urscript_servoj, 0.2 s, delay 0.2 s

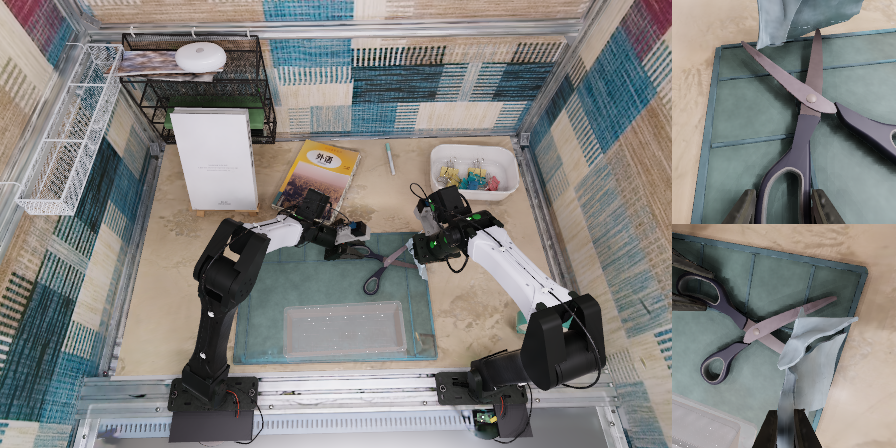R joints 17 85 62 -50 -11 8, 293 -185 114, 20 26 -94, 21 -95 -22, 9. L joints -30 128 78 -9 50 54, 350 -45 23, -11 -82 -56, -99 13 -1, 33. Camera -87 11 997, 47 1 -88, -2 -100 -2
servoj([0.2984, 1.4795, 1.0798, -0.8775, -0.1839, 0.1383]) # right
rq_move(230) # right
servoj([-0.5197, 2.2303, 1.3605, -0.1628, 0.8660, 0.9432]) # left
rq_move(159) # left

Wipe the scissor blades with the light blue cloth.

servoj([0.4835, 1.6348, 1.2305, -0.8258, -0.2294, 0.2005]) # right
rq_move(255) # right
servoj([-0.5210, 2.2423, 1.3651, -0.1801, 0.8720, 0.9386]) # left
rq_move(255) # left
